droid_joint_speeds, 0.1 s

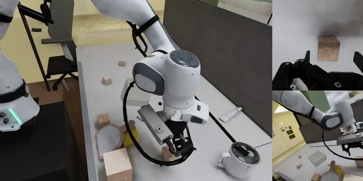R joints -2 41 -29 -113 37 146 -62, 520 -316 80, 1 0 -100, -9 100 0, 88. Camera 283 -641 607, 25 76 -60, 95 -31 1

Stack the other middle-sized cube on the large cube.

[-0.03, 0.07, 0.05, 0.05, 0.01, 0.05, -0.01, 0.00]
